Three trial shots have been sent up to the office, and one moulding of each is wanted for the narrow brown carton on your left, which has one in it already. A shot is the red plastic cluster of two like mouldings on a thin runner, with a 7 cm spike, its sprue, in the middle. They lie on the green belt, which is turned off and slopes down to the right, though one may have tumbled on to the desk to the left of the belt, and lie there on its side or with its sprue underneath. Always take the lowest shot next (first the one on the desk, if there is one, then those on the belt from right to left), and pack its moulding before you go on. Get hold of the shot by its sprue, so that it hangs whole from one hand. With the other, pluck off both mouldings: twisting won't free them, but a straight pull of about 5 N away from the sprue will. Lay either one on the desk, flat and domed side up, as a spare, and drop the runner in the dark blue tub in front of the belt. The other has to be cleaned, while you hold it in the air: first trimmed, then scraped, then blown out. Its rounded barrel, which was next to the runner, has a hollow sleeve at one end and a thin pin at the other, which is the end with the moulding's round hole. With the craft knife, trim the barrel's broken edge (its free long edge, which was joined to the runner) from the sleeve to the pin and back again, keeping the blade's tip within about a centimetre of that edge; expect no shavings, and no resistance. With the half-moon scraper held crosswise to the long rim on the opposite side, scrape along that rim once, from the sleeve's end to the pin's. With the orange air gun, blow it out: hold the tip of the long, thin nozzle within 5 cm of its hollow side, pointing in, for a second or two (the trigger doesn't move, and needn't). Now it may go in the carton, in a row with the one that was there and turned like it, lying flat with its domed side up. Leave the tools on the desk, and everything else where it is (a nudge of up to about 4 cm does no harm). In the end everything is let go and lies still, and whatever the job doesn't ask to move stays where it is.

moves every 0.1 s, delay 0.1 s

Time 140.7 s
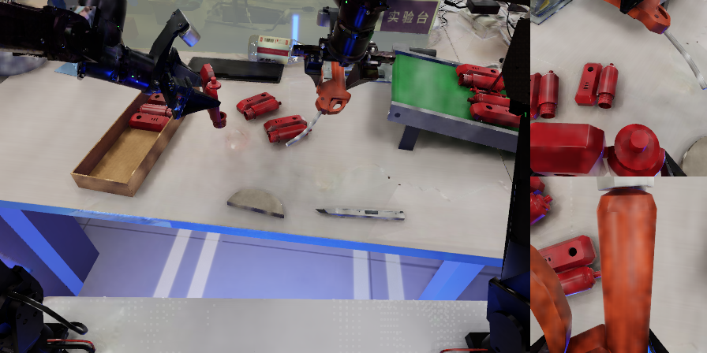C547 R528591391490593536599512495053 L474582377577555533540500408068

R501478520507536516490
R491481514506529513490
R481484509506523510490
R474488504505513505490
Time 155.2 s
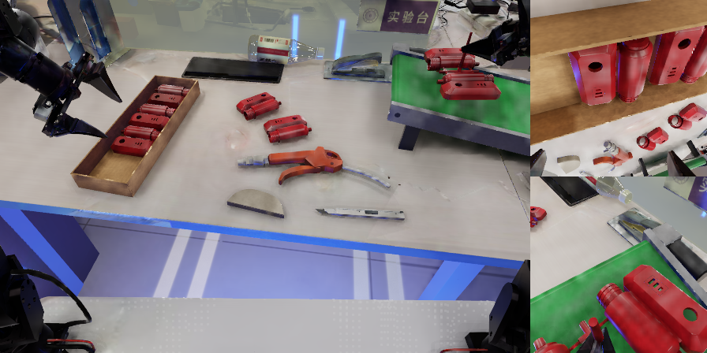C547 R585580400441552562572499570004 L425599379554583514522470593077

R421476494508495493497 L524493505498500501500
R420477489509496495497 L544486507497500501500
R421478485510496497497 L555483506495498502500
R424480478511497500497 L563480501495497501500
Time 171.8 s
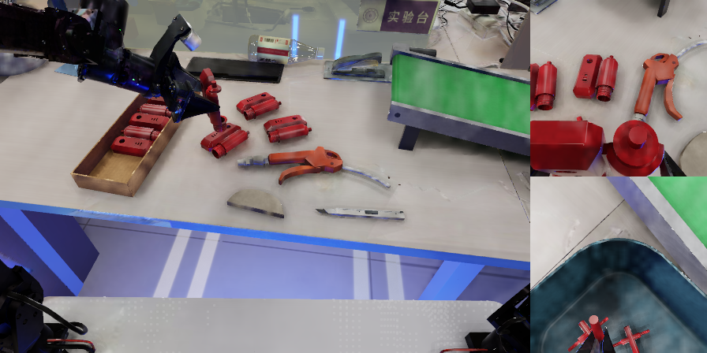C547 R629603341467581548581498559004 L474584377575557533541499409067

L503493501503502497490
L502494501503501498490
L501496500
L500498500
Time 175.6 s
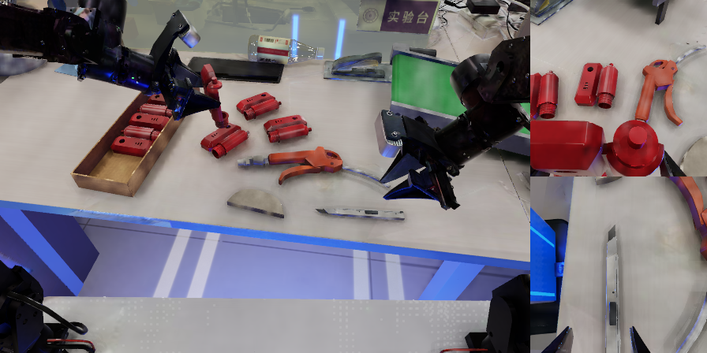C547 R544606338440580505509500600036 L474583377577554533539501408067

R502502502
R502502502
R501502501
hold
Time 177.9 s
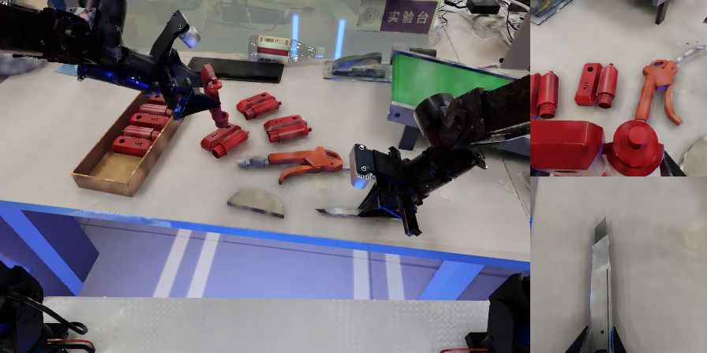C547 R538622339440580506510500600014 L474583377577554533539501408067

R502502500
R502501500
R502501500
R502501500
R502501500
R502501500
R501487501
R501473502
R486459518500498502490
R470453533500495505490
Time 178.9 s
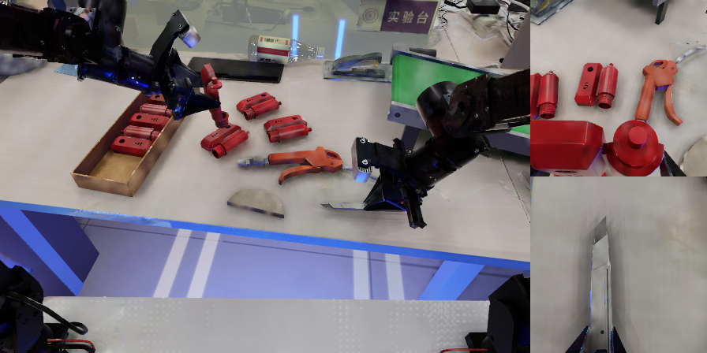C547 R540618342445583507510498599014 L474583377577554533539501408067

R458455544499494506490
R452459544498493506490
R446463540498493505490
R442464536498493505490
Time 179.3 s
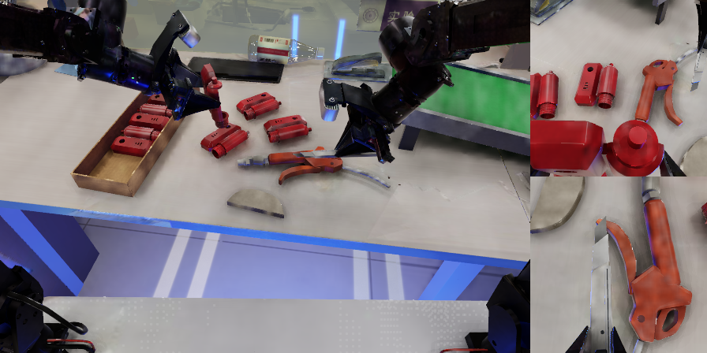C547 R526603360444583504502496600014 L474583377577554533539501408067

R448474520497495505490
R456484506497497505490
R474491497496499505490
R486492497498500505490
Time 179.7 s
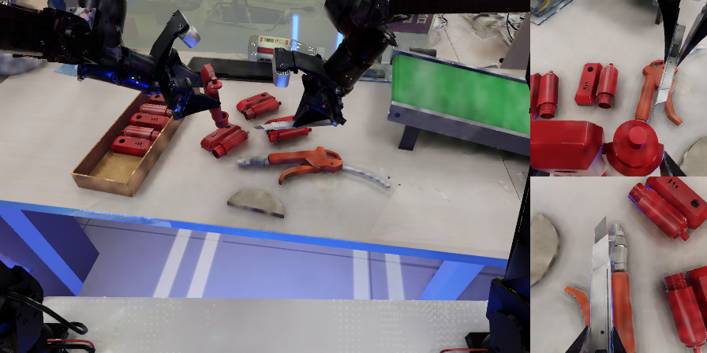C547 R510597369444583501496497600014 L474583377577554533539501408067

R494492498498500505490
R494492498499499505490
R493491498499499506490
R493491498499499506490
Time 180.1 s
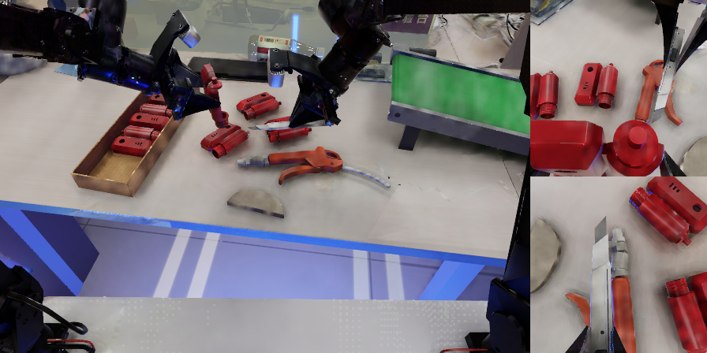C547 R509597369444583500496497600014 L474583377577554533539501408067

R493492498499499505490
R495494499500499503490
R498496499
R499498499
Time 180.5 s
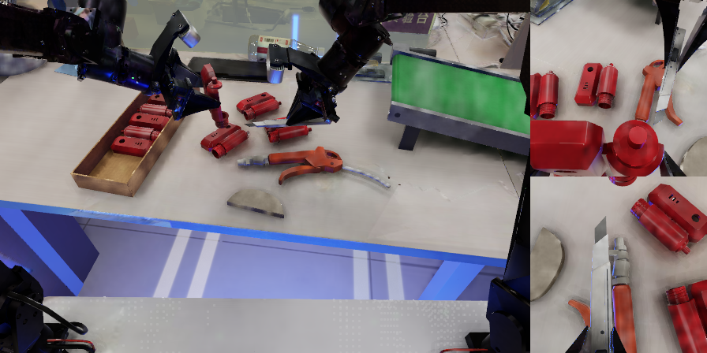C547 R508596368442581499496498600014 L474583377577554533539501408067

R499498499
hold
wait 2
R490500500499500501490
R480500500
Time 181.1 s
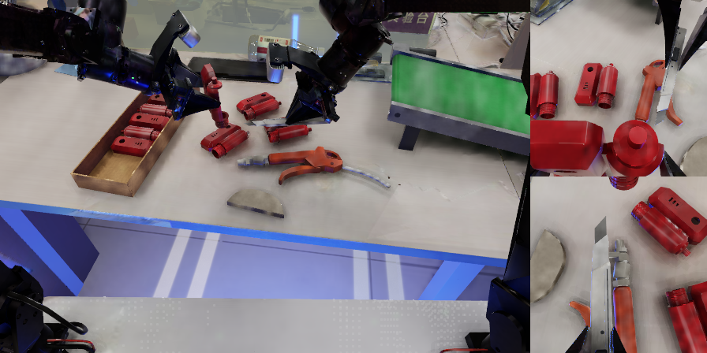C547 R508595368441581499496498600014 L474583377577554533539501408067

R477501500
R481503499
R491503501
R497503502
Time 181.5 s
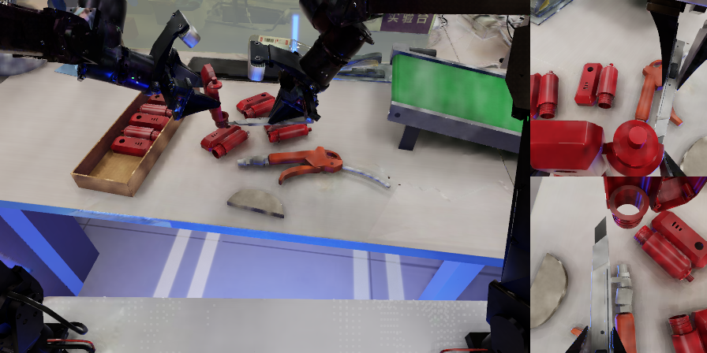C547 R500594368439580498495498600014 L474583377577554533539501408067

R501497503
R502491503
R502487501
R503486500
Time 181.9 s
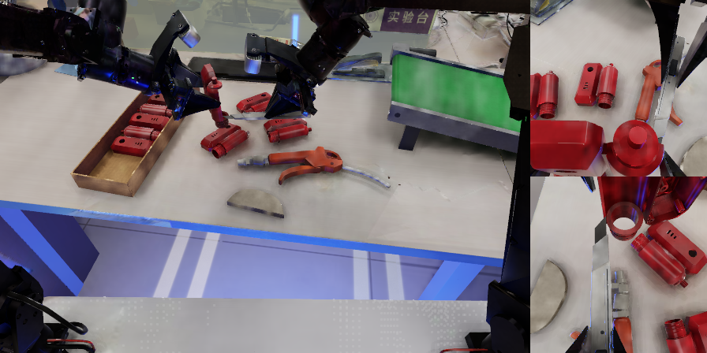C547 R499591368439579499495498600014 L474583377577554533539501408067

R503485500
R503485499
R503486499498501498490
R503486499498501498490
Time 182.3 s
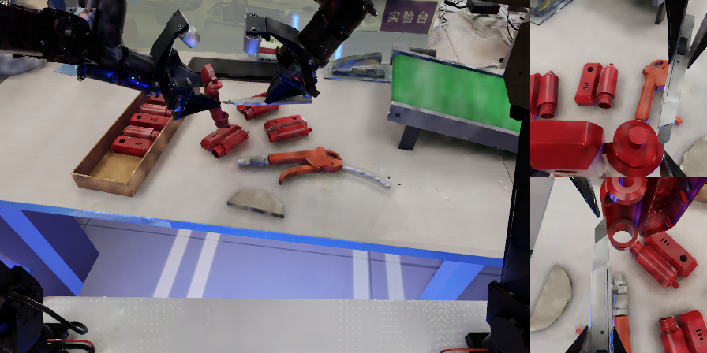C547 R499584368439579499495497600014 L474583377577554533539501408067

R502487499
R502488499
R502495499
R502502499
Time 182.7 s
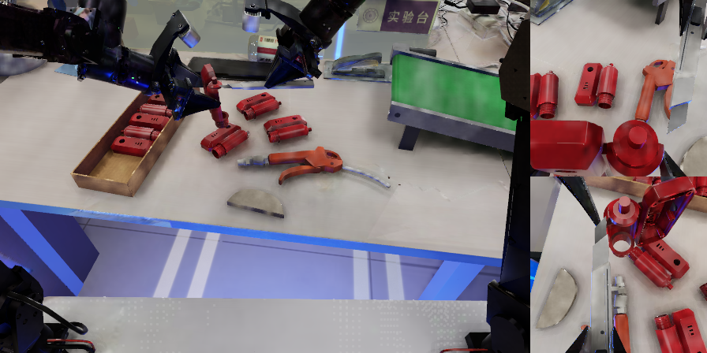C547 R499576368439579499496498600014 L474583377577554533539501408067

R501514500
R501522501
R501526502
R500524503
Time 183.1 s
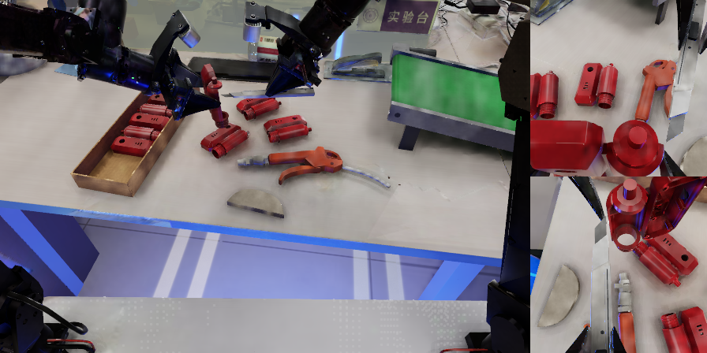C547 R500582367440580497496500600014 L474583377577554533539501408067

R500523504
R501524504
R501523504
R501521503
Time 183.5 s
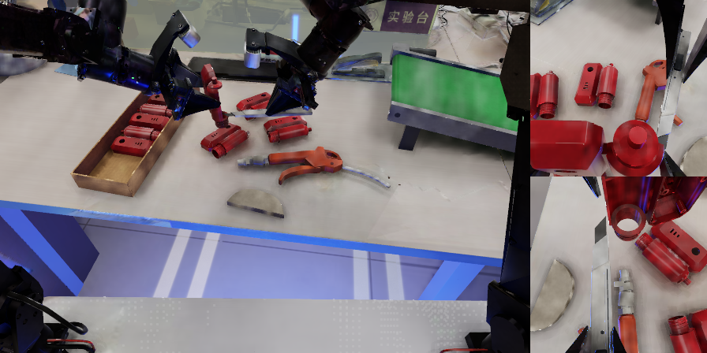C547 R500589367440580497496501600014 L474583377577554533539501408067

R501513503
R501505503
R513501504
R525501503
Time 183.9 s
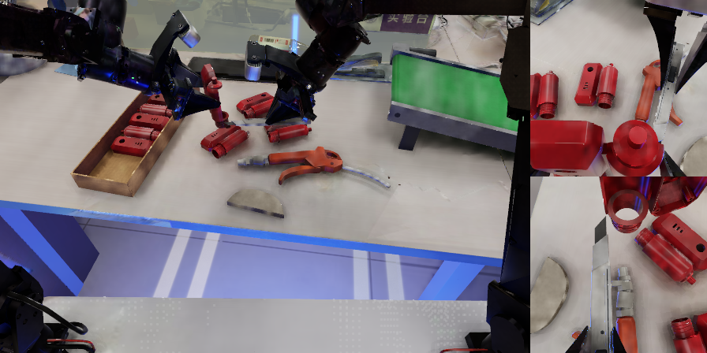C547 R500594368440580498496500600014 L474583377577554533539501408067

R542507496501502499490
R550512487500502499490
R552519475500503499490
R549524468501504499490
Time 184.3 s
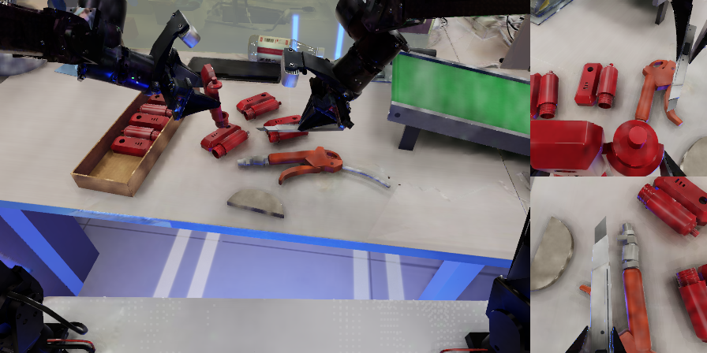C547 R516597364441580500500500600014 L474583377577554533539501408067

R545529460501505500490
R541531459501505500490
R535532460501504500490
R529533462501504500490
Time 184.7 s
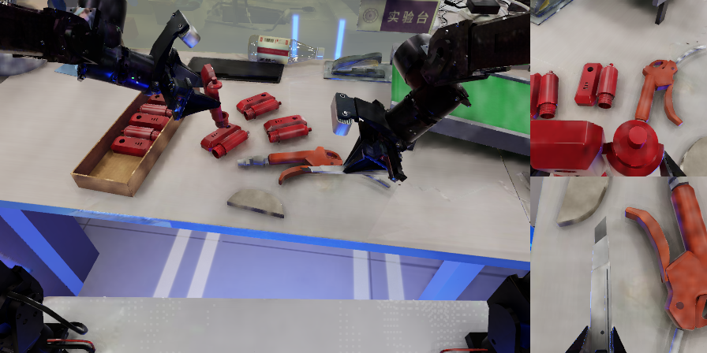C547 R533608348441581504507501600014 L474583377577554533539501408067

R516532477
R507530491
R502524500
R501520500
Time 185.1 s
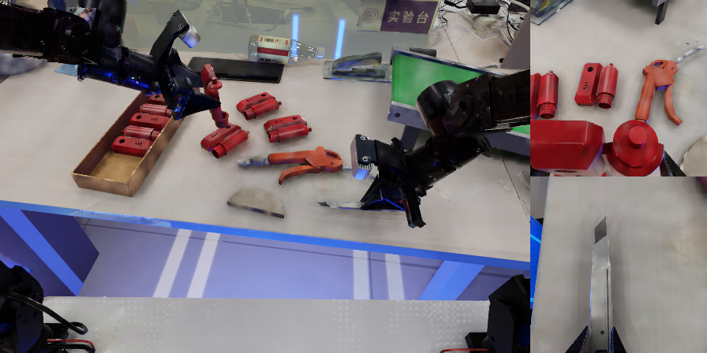C547 R538618339441581506510500599014 L474583377577554533539501408067

R500511500
R500505500
R501503499
R501503498
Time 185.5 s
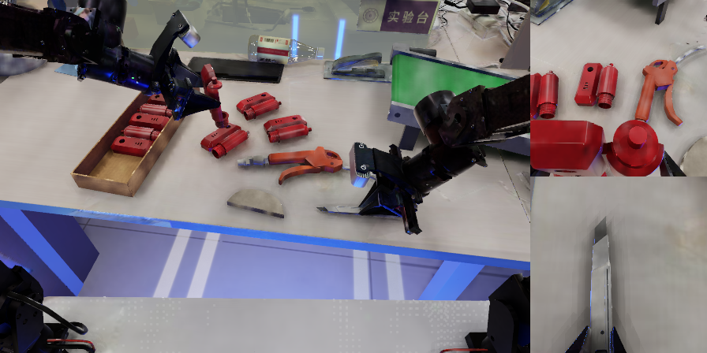C547 R538622340441581507510499599014 L474583377577554533539501408067

R501503498
R501503498
R501503498
R500502498
hold
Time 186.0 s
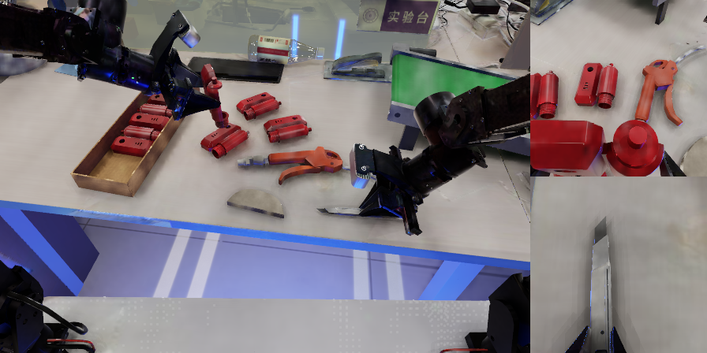C547 R538622339441581506510499599014 L474583377577554533539501408067

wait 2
R501501500500500500527
R501501500500500500527
R501501499500500499521
hold
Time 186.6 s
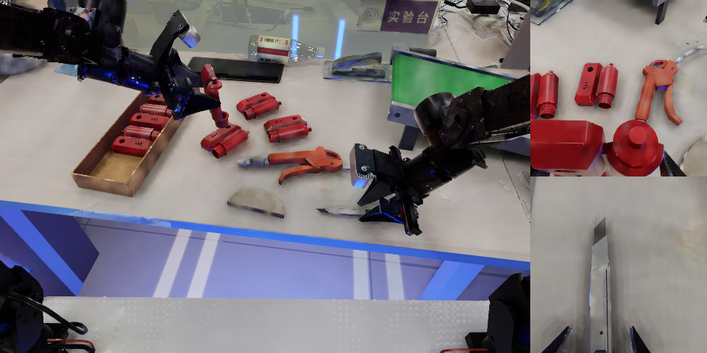C547 R538622340440580507510499600037 L474583377577554533539501408067

hold
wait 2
R505488499
R509475499
R495472505500502499506
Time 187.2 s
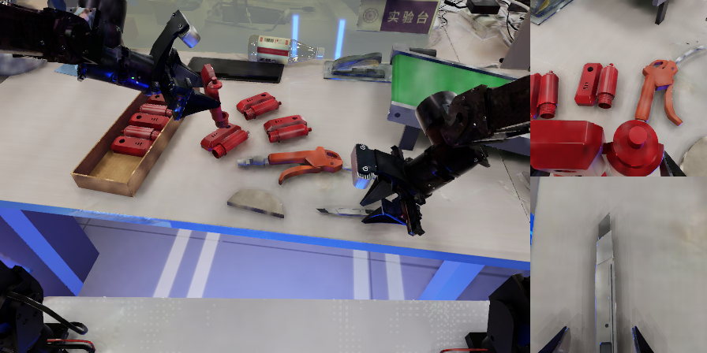C547 R539622339442581506510500600039 L474583377577554533539501408067

R480477509499504498506
R456483513499508498513
R439484516501513498511
R429482512502516502514
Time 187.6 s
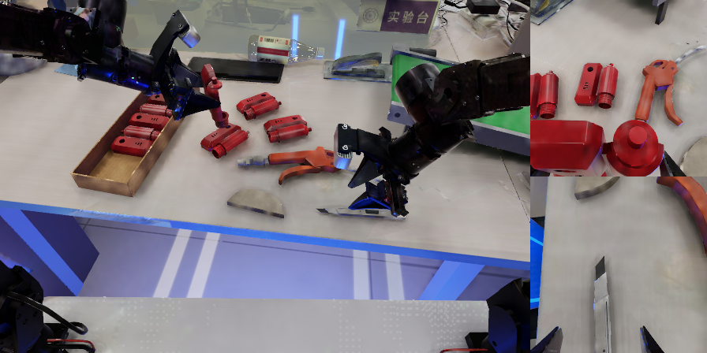C547 R530613341447584508514500599051 L474583377577554533539501408067

R429479508502517506509
R443481504501515507508
R457484502501512507505
R477489504500507505500
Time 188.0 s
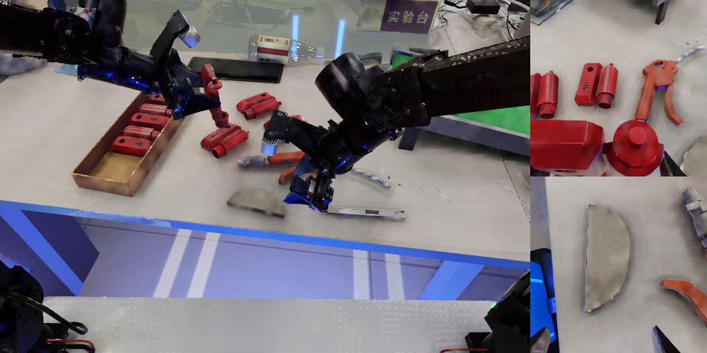C547 R507608342447583517529498596064 L474583377577554533539501408067

R489492505501503504500
R495494505501502503500
R495494505501501503500
R495494504501500503500
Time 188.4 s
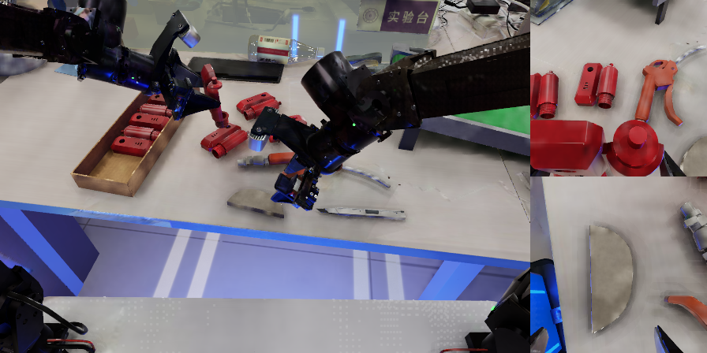C547 R504607342446582519533500594066 L474583377577554533539501408067

R495494504502500503500
R496495503
R497497502
R498498500
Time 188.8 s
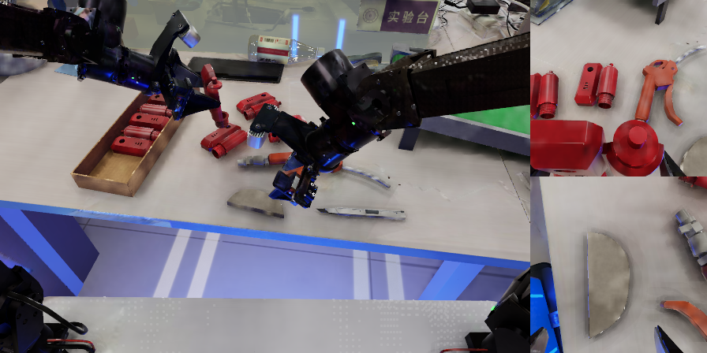C547 R503607343445581520533499594066 L474583377577554533539501408067

R499498500
hold
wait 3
R495513503500499500500
R490526505500498500500
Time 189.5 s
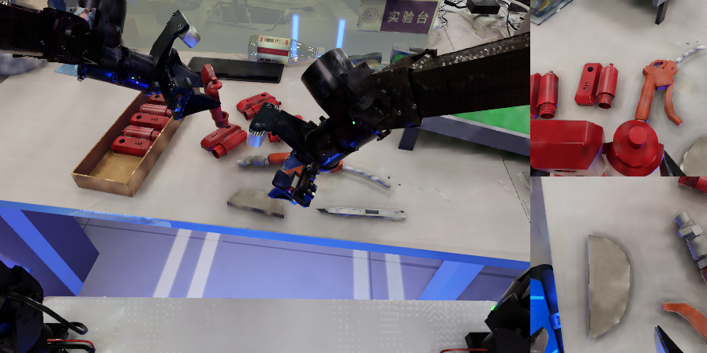C547 R502606344444580521533499594066 L474583377577554533539501408067

R487537506
R486538505500498500500
R488529504
R491521502
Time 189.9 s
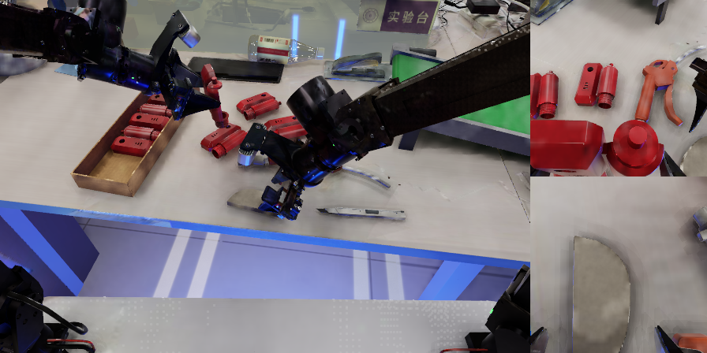C547 R498618346444580519532499595066 L474583377577554533539501408067

R495511501
R499506499
R501503499500500499460
R502503498500500499460
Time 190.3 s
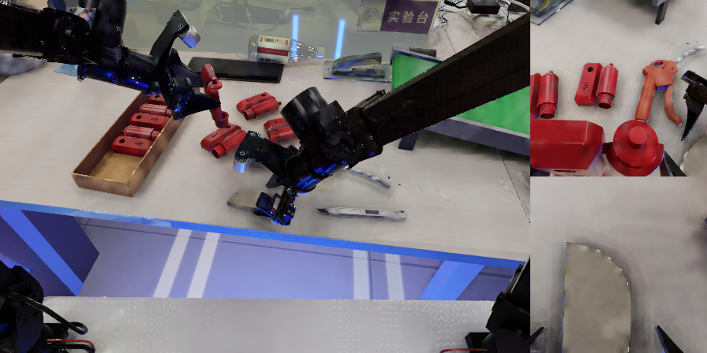C547 R496621347443580520531499595059 L474583377577554533539501408067

R502504498500500499460
R502504498499500499462
R502503498499500499462
R502503498499500499462
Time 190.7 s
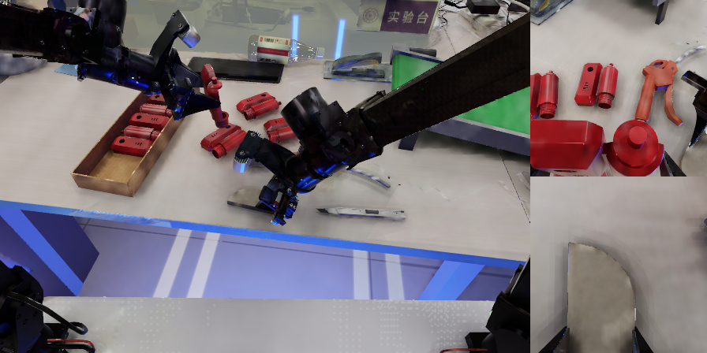C547 R496621347443579520531499595039 L474583377577554533539501408067

R502503498
R502503498
R502503499
R502503499
R502503498
R502502499
R502502499
R502503498
R501502499
R502491499
R502480499
R507472512496506501490
R507465529494511506490
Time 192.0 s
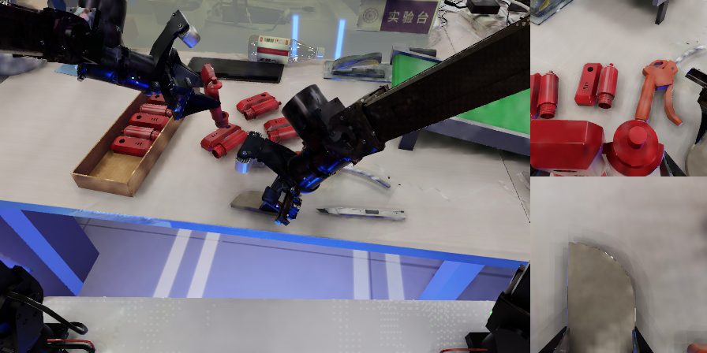C547 R498620346445582517532502595039 L474583377577554533539501408067

R510465547489518510490
R510467555485521513490
R504468562482520516490
R497467563481518517490
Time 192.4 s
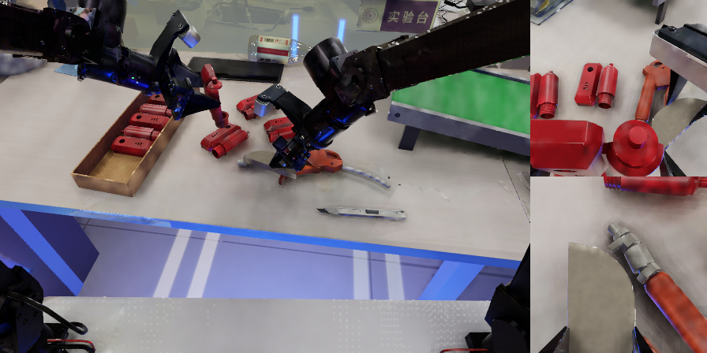C547 R503610363442579518552520583039 L474583377577554533539501408067

R483466560481513519490
R474467557481510519490
R464474543483505518490
R460479530485502515490
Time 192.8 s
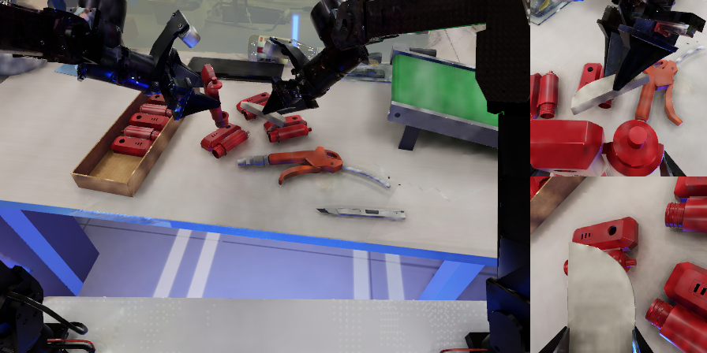C547 R498602387429570511559549564039 L474583377577554533539501408067

R465484509491500511490
R473486494497499507490
R484486494501499505490
R491485501503499504490
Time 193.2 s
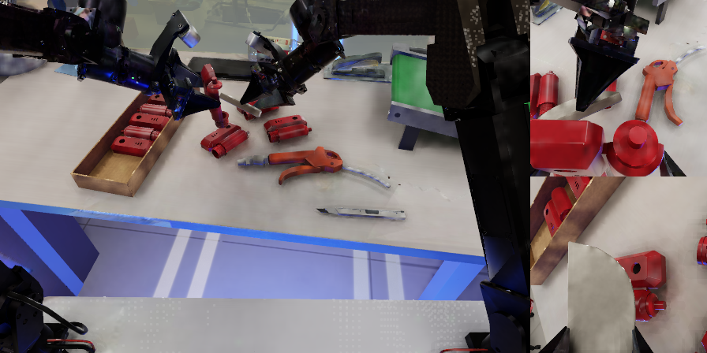C547 R488601390424565502555563555039 L474583377577554533539501408067

R495482505504500504490
R496483505505500504490
R497485505504500504490
R496484505505499504490
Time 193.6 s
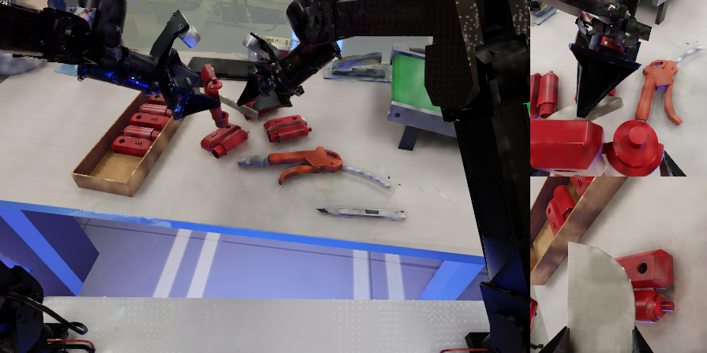C547 R487601389424564502555563555039 L474583377577554533539501408067

R497486504504499504490
R498490502503500503490
R499495501
hold
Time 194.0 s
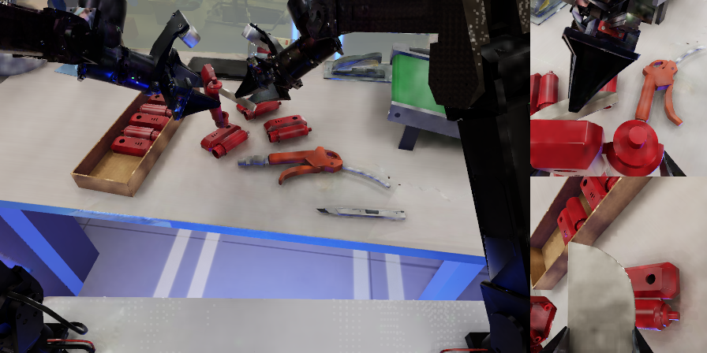C547 R487597390421562505552563558039 L474583377577554533539501408067

hold
hold
R493503491
R487504483499501500490
R484502483
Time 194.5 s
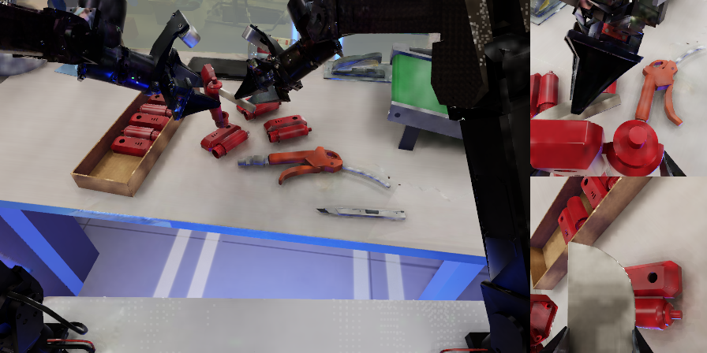C547 R486598390421561505552563557039 L474583377577554533539501408067

R487500489
R495500497
R497500498
R497493498
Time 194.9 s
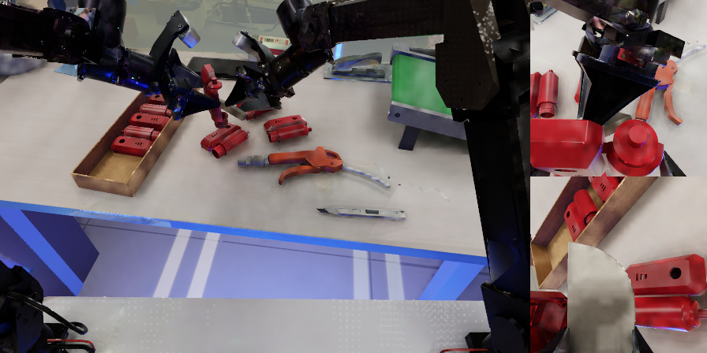C547 R482598385421561505553563556039 L474583377577555533540500408067

R497487498
R498481497
R498479497
R499480497
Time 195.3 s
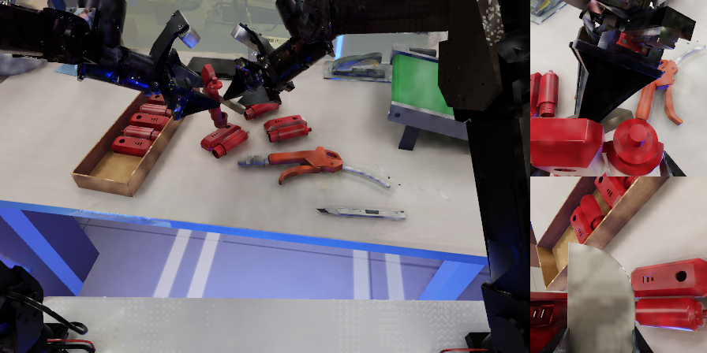C547 R482594385421561506553563557039 L474583377577555533540500408067

R499481496
R499481496
R498480496
R498479496
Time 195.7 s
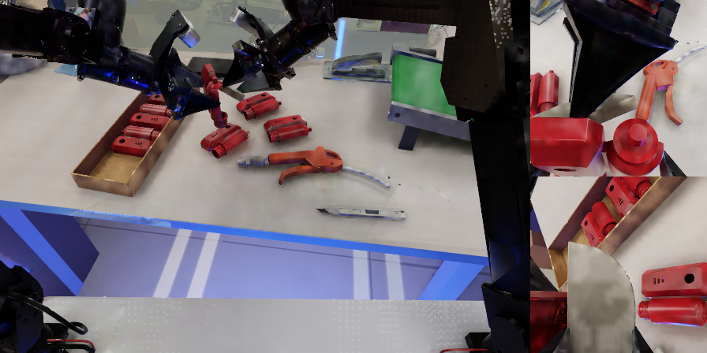C547 R482587385421562506553563557039 L474583377577554534540501408067

R499480496
R499481496
R499483495
R498490496
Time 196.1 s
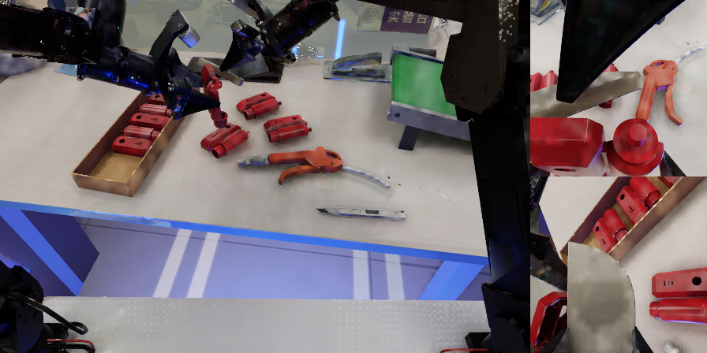C547 R482580385421561506553563557039 L474583377577554534540501408067

R498497496
R509500502
R521501507
R536507507502500497490
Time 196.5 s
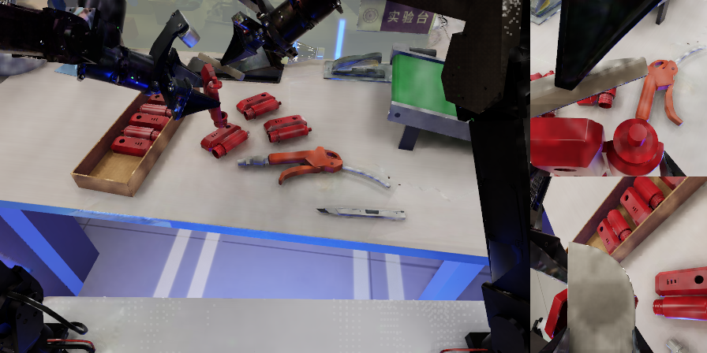C547 R484577385421561505553563557039 L474583377577554534540501408067

R545514504506500493490
R542526484513498489490
R536537469518495486490
R521544459522490484490
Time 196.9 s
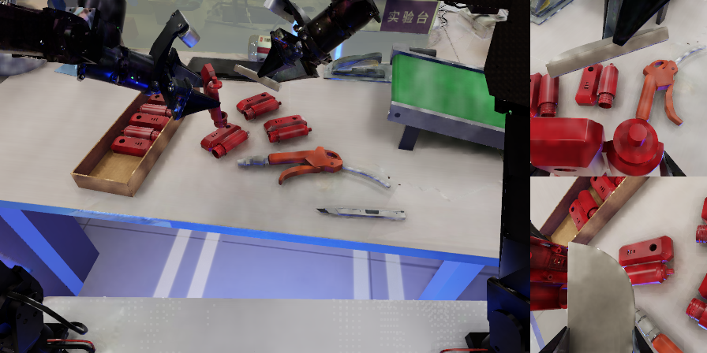C547 R500585381427567509558554561039 L474583377577554534540501408067

R511547456524487484490
R499547452525483485490
R492545453525480486490
R484538457523479489490
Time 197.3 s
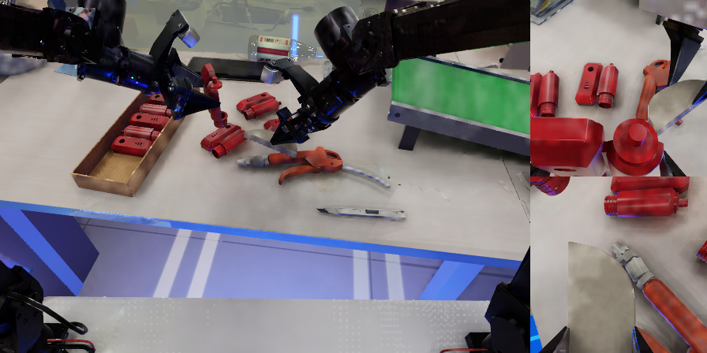C547 R503603360439577515552525582039 L474583377577554534540501408067

R481534461521479491490
R486530478515486494490
R492529492510493496490
R498525502506498498490
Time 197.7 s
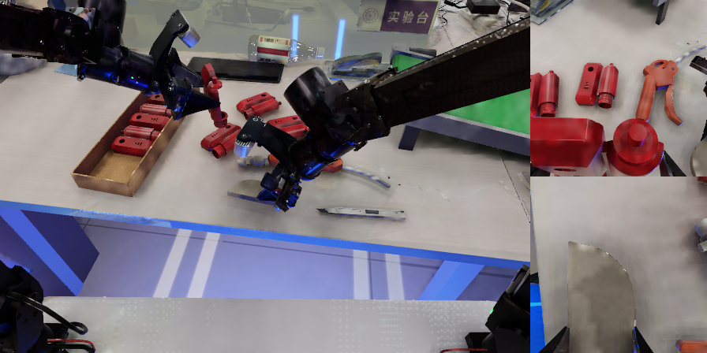C547 R496615346442580517532503595039 L474583377577554534540501408067

R499521502503499498490
R500512504
R501506503
R501504502
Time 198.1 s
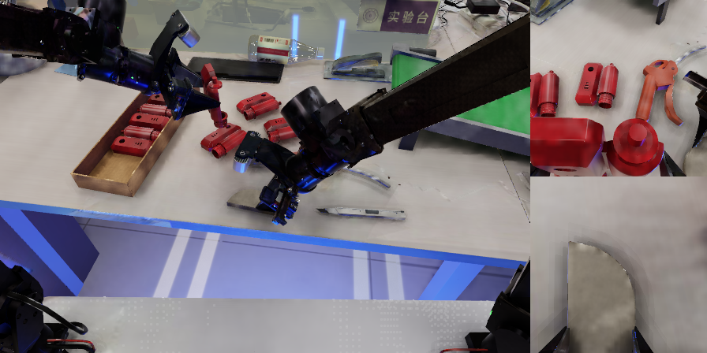C547 R496621346442580518530500595039 L474583377577554534540501408067

R502504502
R502504501
R502504501
R501503501
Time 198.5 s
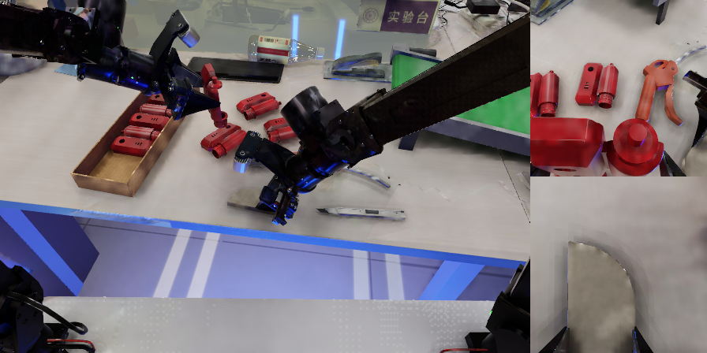C547 R496621346443580518530500595039 L474583377577554534540501408067

R501502501
R501502500
R501502500
R501502500
R501502500
R502502499
R502502499
R501502499
R501502499
R501501499
R501501499500501500528
R501501499500501500528
